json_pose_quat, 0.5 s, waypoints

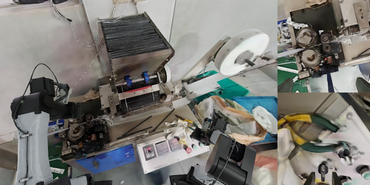R 246 -356 15, 48 11 -87, -42 -84 -34, 27. L 277 302 313, 45 1 -89, 1 -100 0, 92. Camera -73 -6 832, 65 -2 -76, -6 -100 -3
{"right": {"position": [0.246, -0.356, 0.015], "rotation": [0.122, -0.933, 0.254, -0.223], "gripper": 0.027}, "left": {"position": [0.277, 0.302, 0.313], "rotation": [0.002, -0.973, -0.003, -0.229], "gripper": 0.092}}

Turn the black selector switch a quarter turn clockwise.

{"right": {"position": [0.243, -0.350, 0.002], "rotation": [0.122, -0.936, 0.254, -0.213], "gripper": 0.028}}
